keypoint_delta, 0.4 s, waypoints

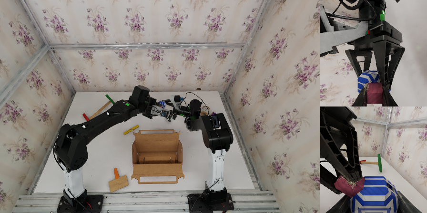R 19 694 589, -97 -6 25, 26 -11 96, 60. L 3 665 556, 63 59 50, -22 76 -61, 21. Camera 885, 1 76 65, 100 -1 0

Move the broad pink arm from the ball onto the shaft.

R507518504513501562499517482 L504478496521471510511503482
